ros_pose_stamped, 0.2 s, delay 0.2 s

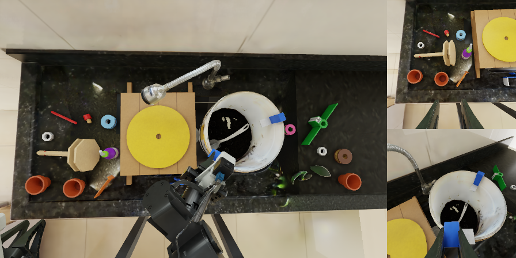R 425 -97 225, 71 -49 -50, -56 -83 1, 18. L 288 308 261, 57 -1 -82, -1 -100 0, 31. Camera 459 -10 692, 8 -7 -99, -1 -100 6
right_pose: {position: {x: 0.4245, y: -0.0974, z: 0.2252}, orientation: {x: 0.830, y: -0.251, z: 0.475, w: 0.153}}
right_gripper: {position: 0.0181}
left_pose: {position: {x: 0.2882, y: 0.3078, z: 0.2612}, orientation: {x: 0.954, y: -0.006, z: 0.298, w: 0.003}}
left_gripper: {position: 0.0310}

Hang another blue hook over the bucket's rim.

right_pose: {position: {x: 0.4795, y: -0.1108, z: 0.2421}, orientation: {x: 0.828, y: -0.261, z: 0.474, w: 0.149}}
right_gripper: {position: 0.0000}
left_pose: {position: {x: 0.2884, y: 0.3077, z: 0.2614}, orientation: {x: 0.954, y: -0.006, z: 0.299, w: 0.003}}
left_gripper: {position: 0.0312}
